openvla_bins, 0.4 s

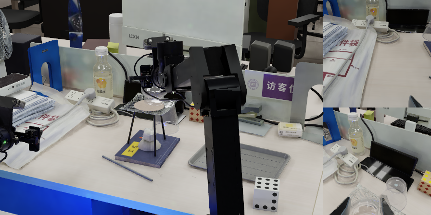R -19 -88 1406, -25 -10 96, 97 -10 24, 31. L -354 60 1336, 31 -16 94, 95 12 -29, 88. Camera 699, 0 -92 -39

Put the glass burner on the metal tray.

173 125 119 128 138 133 70 128 128 128 128 128 128 255
